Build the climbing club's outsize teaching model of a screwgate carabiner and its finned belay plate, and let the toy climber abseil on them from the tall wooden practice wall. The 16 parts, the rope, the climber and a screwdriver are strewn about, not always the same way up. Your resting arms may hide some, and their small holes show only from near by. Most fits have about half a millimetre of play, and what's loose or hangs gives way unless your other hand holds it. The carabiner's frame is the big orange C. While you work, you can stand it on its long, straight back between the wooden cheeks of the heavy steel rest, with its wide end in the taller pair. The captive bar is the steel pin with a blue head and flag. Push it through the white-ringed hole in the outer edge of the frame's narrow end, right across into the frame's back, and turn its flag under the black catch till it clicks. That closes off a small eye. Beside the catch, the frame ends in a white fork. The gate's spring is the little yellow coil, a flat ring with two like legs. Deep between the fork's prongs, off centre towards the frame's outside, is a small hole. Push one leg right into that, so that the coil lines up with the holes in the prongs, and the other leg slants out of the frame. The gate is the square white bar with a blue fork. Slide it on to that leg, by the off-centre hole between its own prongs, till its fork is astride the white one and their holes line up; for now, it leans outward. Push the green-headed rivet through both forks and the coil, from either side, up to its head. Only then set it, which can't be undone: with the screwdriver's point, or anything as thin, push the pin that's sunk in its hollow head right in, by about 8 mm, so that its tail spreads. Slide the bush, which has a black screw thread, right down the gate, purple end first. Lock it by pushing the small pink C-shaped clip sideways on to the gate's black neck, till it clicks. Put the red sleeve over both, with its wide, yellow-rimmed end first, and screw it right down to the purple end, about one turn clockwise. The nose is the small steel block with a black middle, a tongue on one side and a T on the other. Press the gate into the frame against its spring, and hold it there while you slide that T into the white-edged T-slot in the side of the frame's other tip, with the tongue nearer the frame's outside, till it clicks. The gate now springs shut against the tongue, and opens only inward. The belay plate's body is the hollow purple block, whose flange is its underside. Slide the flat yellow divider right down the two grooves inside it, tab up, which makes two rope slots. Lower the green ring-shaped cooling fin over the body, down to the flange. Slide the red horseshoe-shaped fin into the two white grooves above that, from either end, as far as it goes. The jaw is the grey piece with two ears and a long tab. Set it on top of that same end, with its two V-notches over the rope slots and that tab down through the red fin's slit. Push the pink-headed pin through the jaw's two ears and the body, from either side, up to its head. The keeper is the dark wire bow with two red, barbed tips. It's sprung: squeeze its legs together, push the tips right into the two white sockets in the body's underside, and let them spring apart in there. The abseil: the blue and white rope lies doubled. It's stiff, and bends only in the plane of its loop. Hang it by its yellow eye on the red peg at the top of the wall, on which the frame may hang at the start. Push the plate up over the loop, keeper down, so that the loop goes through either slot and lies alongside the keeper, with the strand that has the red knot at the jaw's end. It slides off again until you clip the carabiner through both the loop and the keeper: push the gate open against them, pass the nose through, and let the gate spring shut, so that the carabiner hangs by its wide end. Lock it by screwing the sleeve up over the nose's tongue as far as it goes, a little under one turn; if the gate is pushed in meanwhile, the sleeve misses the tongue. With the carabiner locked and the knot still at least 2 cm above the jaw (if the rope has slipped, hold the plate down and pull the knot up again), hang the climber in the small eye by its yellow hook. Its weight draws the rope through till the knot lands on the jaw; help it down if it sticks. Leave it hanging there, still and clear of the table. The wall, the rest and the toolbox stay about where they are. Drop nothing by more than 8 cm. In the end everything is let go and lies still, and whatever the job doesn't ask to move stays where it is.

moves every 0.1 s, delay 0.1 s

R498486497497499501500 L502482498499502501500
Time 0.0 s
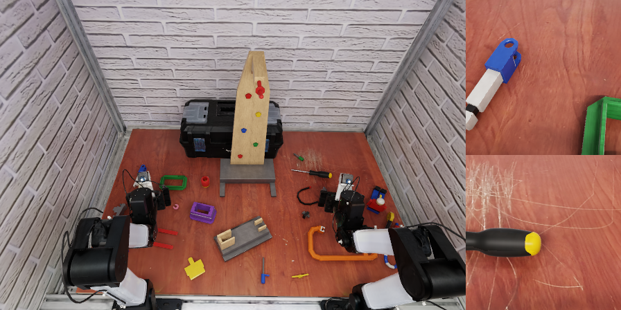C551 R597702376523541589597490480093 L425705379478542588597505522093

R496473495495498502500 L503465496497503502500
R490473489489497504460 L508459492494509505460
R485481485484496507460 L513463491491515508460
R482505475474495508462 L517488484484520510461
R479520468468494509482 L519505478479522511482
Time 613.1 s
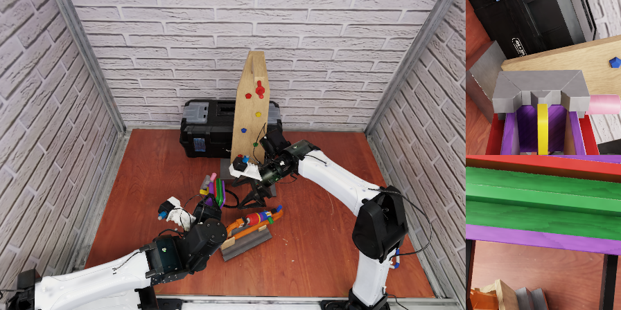C551 R503672352421556475483519597088 L483663344508531595540412525042

R521501495494504493500
R518500495494504493500
R515500494494504493500
R514500494494504494500
R514500495494504494500
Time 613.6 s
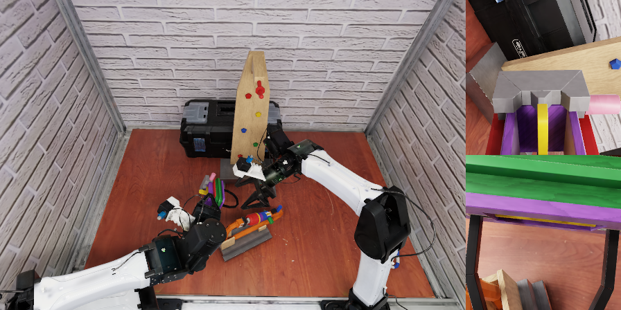C551 R505672352421556475482519597088 L483663344508531595540412525042

R514500495494504494500
R513500495495504494500
R509501495496503495500
R506503496497502495500
R504505499498502496500
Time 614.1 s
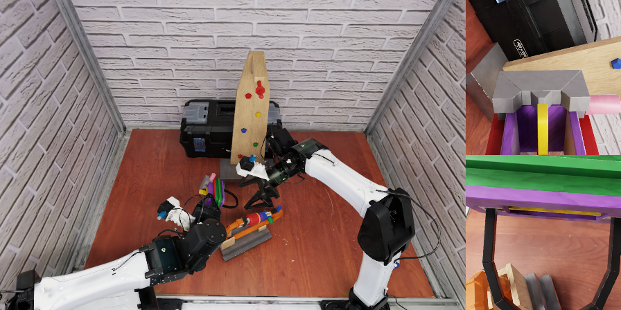C551 R508671351422557475485522596088 L483663344508531595541412525042

R502505501499501497500
R500503501
R499502501
R499501502
R499501502
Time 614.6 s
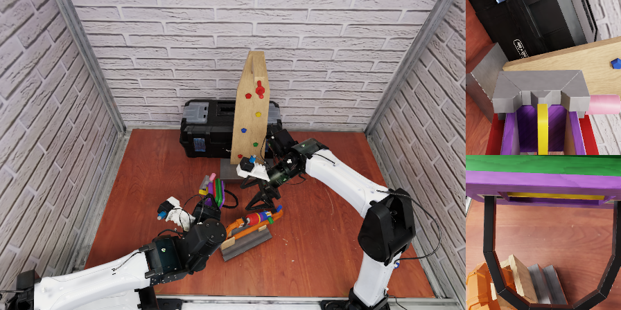C551 R509672350424559475487524596088 L483663344508531595541412525042

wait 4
R513504500499506497492 L503499504501501506490
R528508498498513494492 L505498508502502513490
R529507498498513494484 L506497508502502513490
R533501500500516494484 L508495510503503514490
R533499502502518494484 L509491511504503514490
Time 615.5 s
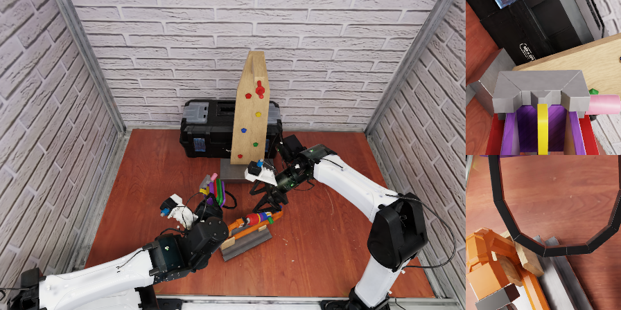C551 R516676349425563480498529596071 L483665345506532595551418524042

R527502500501515494484 L508489509504503510490
R531504501500517493484 L509488509504503511490
R533505503500519493484 L510486510505503512490
R528506501500515494484 L509487509504502509490
R532505502500517494484 L509486510504503510490
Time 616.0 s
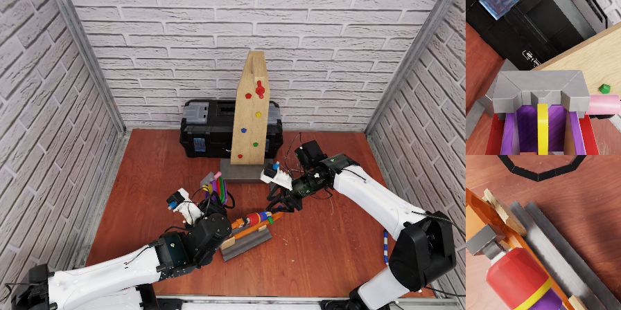C551 R529678348428569493520530593040 L484665348504531595566428520042

R534505502500519493490 L509483511505503510490
R528506500500515494500 L509483510505502507490
R532505501500517494500 L511484510505503509490
R535507501499519493500 L511484511505503511490
R529508500499515494500 L509484510505502508490
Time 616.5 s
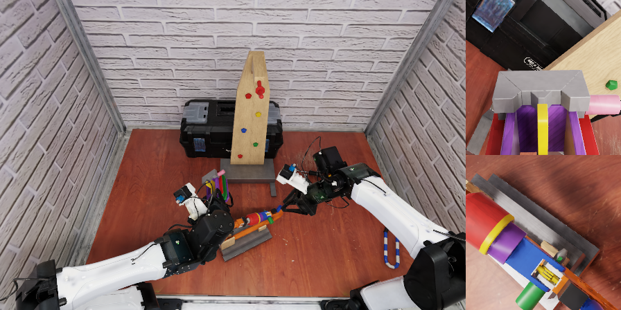C551 R541680347434575506541529586028 L486665350503529596577439516042

R532506500499517494500 L510483511505503510490
R535508500498519493500 L511482512505503512490
R529507498498515494500 L510483511505503509490
R533507499498517494500 L512483512505503510490
R536509497498519494500 L512483512505504512490
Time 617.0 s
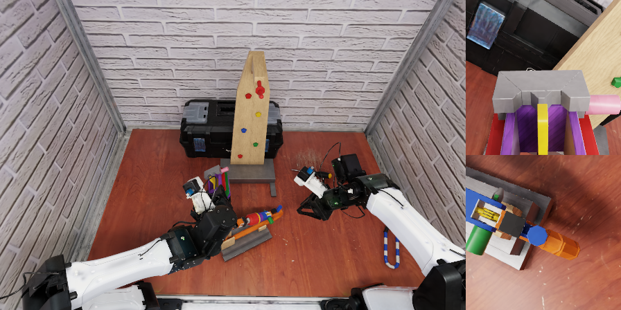C551 R554682347442580518561527574028 L488664354502526596587452511042

R529509496498515495500 L511485510505503509490
R532508497498517494500 L511484510505503509490
R535508498498519493500 L511483511505504510490
R543512496496523493500 L512484512505504511490
R548512495496525492500 L512484513505504511490
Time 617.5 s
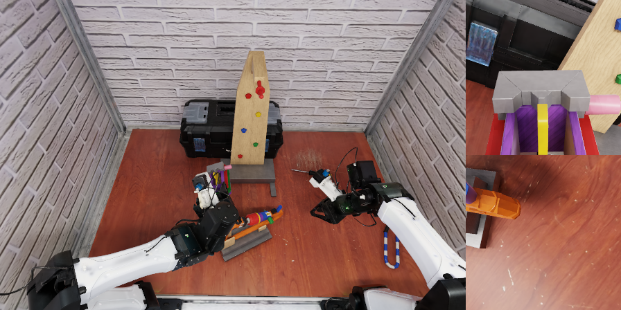C551 R567686346453584527578525558028 L489663356501524597594468507042

R547512495496525492500 L513483512505504510490
R546513494496525492500 L513482512505504510490
R547512494496525493500 L513482511506504509490
R547512495496525493500 L512483511506504509490
R547512495497525493500 L512483510505504508490
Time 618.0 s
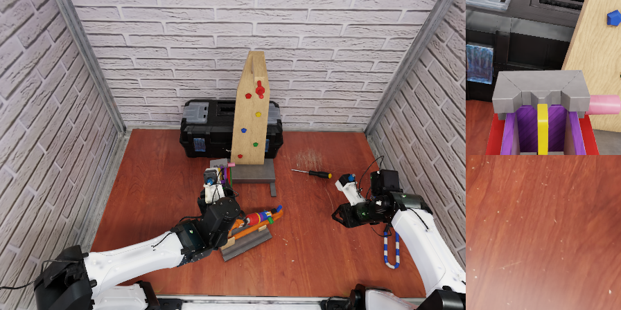C551 R585690344471589535594520527028 L491663360501522598599485502042

R546512495497524493500 L512484511505504508490
R546511496498525493500 L512484511505504508490
R547510498498525492500 L513483511505504508490
R547510498498525492500 L512483508505503505490
R548511499498525492500 L511483506505502501490
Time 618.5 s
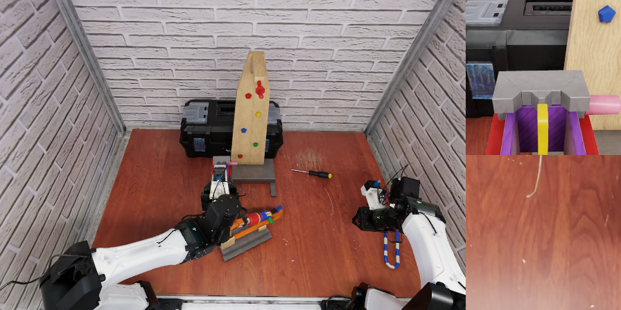C551 R603694341489592536599514495028 L493663362501520598600501499042

R549513499498526492500 L509483505504502498490
R549514498498526492500 L508485504504501496490
R535509500499518494500 L508485504503501495490
R533507501499517494500 L508486504503501495490
R531507501500516494500 L507488503503501496490
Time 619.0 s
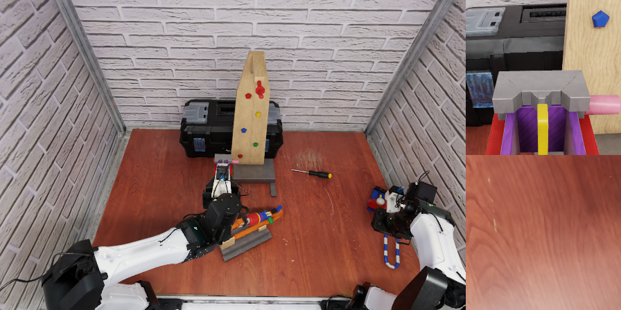C551 R618698339505594533594507466028 L494661363502518598600503498042

R533507501500516494500 L504492502502501497490
R526504501500512495500 L503498501
R522504501500510495500 L502500500
R519503502500510495500
R520502502501510495500
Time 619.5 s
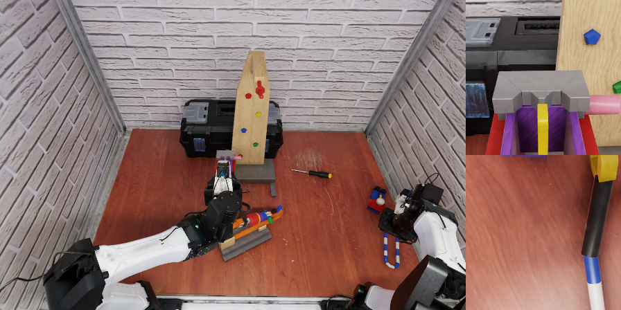C551 R626700339512595530588504452028 L495658364503516599600500497042

R519502502501509496500
R518502502501508496500
R517501502501507496500
R516501502501507496500
R517500502501507496500
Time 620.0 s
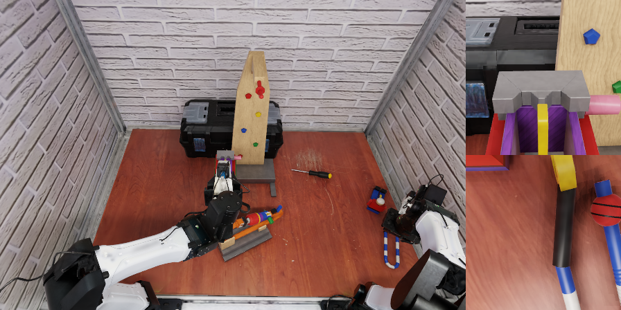C551 R631701338516595528583502445028 L495659364503516599600500497042

R514500503501506496500
R511499503501504496500
R509498504501503496500
R508497504501502496500
R507498504501502497500
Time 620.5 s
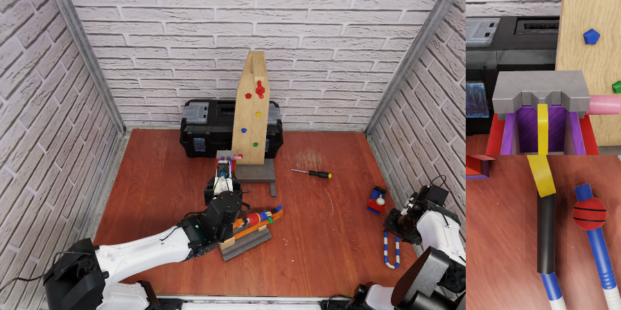C551 R633702338519595527581501441028 L495659364503516599600500497042

R507498504501501497500
R506498504501501497500
R504497503
R503497502
R502498501
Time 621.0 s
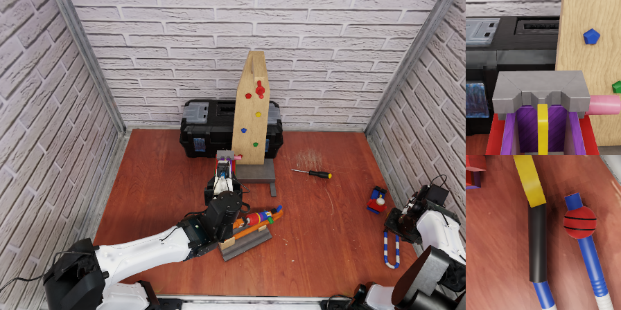C551 R634702338521594527580499440028 L495659364503516599600500497042

R501498501
R500498501
hold
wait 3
R501514506
R502525511
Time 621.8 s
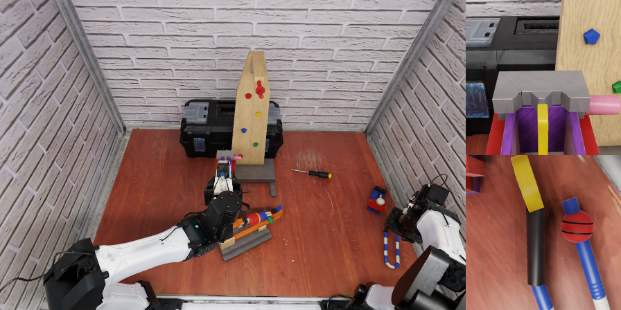C551 R635702339522594527580499440028 L495659364503516599600500497042

R503533514
R500529509499499501500
R500524507
R501521506
R500523505
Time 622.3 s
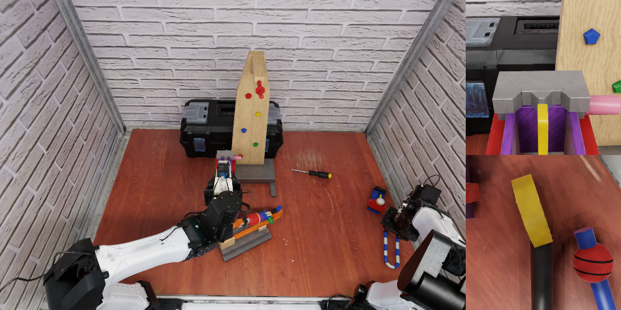C551 R637709343522594528580499440028 L495659364503516599600500497042

R498523502
R498520502
R498517501
R497517500
R496517499
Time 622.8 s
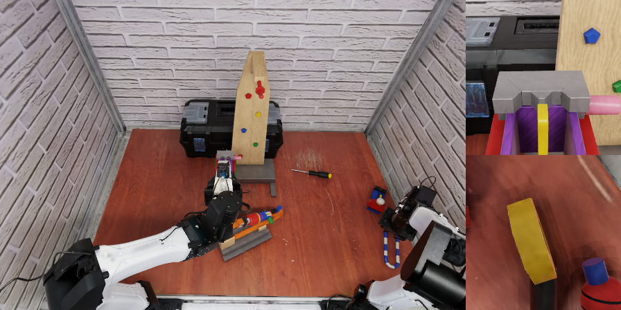C551 R638714346523593528580499440028 L495659364503516599600500497042

R496518498
R495516497
R494513496
R494511495
R494510495
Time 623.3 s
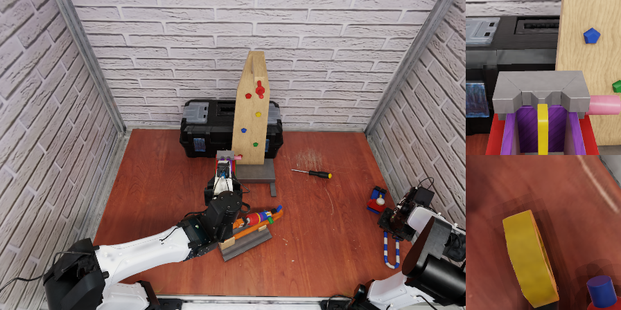C551 R639717347523593529580499440027 L495659364503516599600500497042

R493510494
R493511494498499502500
R494509494
R496506497
R498501500
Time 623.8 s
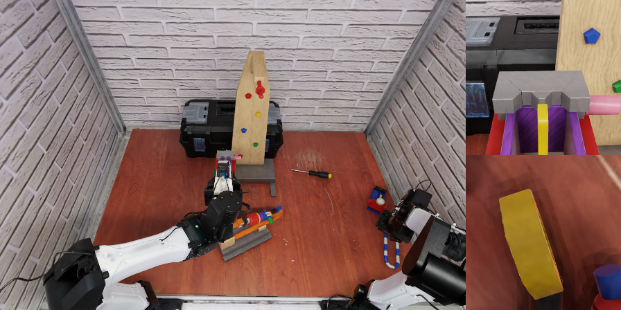C551 R638719345522594527580499440027 L495659364503516599600500497042

hold
hold
R499500500500500500492
R500500500500500500492
R500500500500500500485
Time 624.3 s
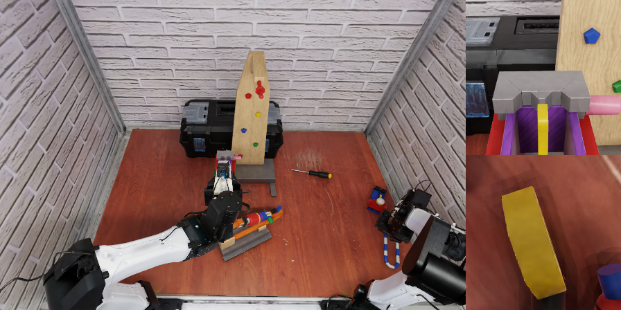C551 R638719345522594528580499440022 L495659364503516599600500497042

R500500500500500500487
R500500500500500500490
R500500500500500500491
R500500500500500500495
R500500500500500500495
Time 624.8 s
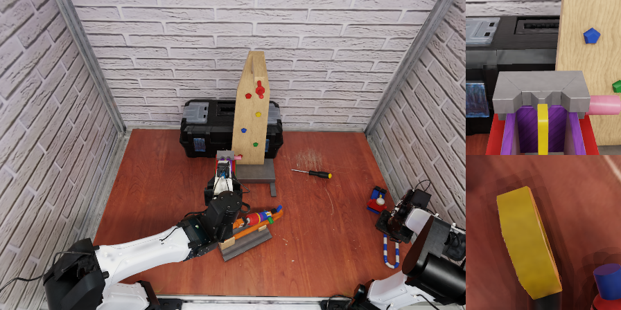C551 R637719345522594528580499440012 L495659364503516599600500497042

R500500500500500500495
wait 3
R500481500
R500461500
R492444502502497502490
R485431507506494504490
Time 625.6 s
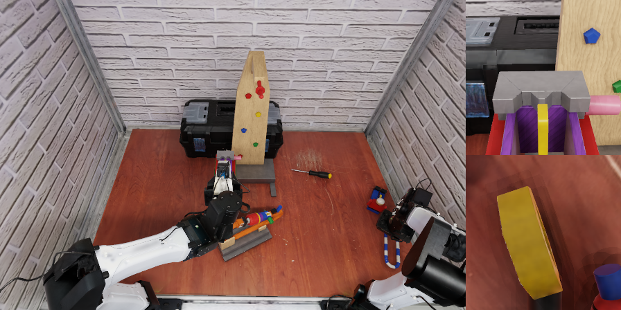C551 R637715345521594527580499440012 L495659364503516599600500497042

R468436509509490509490
R453446508509486514490
R444452507510483517490
R441451507511482518490
R440447507514482518490
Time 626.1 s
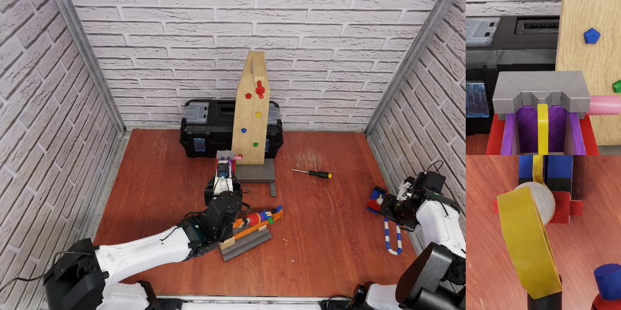C551 R626694350507591540586515451012 L495659364503516599600500497042

R439443507515482518490
R438442504516482518490
R437441502516482518490
R436441499516482518490
R436440497516482519490
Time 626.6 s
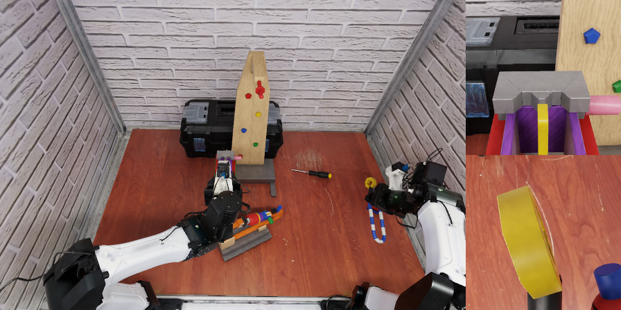C551 R605676353480582554589538476012 L495659364503516599600500497042

R436440495516483519490
R437440494516483519490
R437440493516483519490
R439439494517483519490
R440439496517484519490
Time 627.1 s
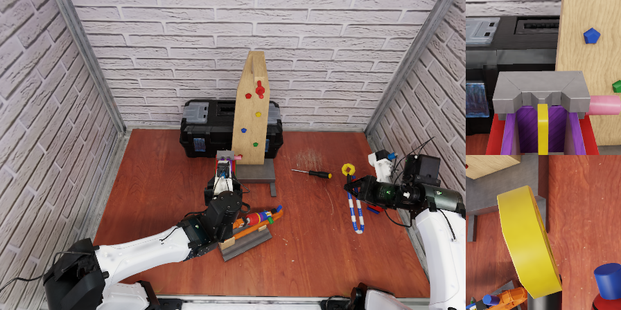C551 R581659352452565559582557503012 L495659364503516599600500497042

R441437499518484519490
R442435503519484519490
R444433505520485520490
R445431507521485520490
R445429507521485520490
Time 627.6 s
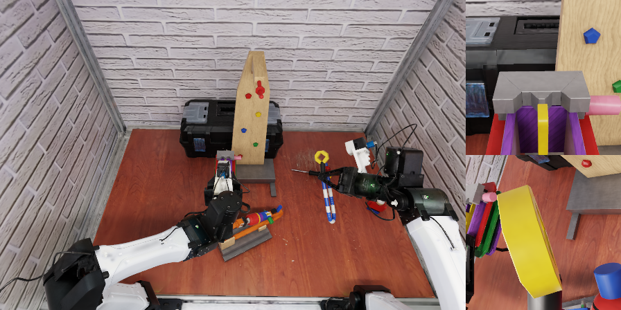C551 R557643352428544553564571529012 L495659364503516599600500497042

R447430507521486520490
R449430507520487520490
R454430505520488520490
R457429502520488520490
R461429498521489520490
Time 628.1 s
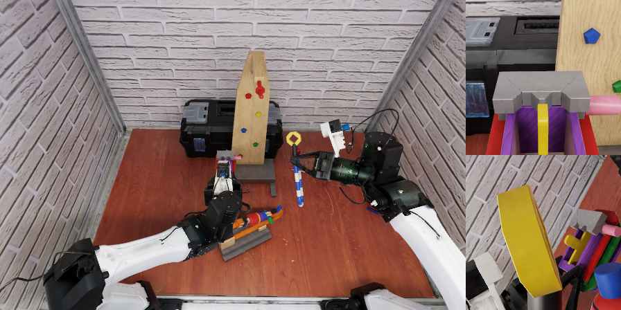C551 R536628354412520543542576549012 L495659364503516599600500497042

R463430494521489520490
R467432490521489519490
R469432488521489519490
R472435490520489518490
R474438492520489518490
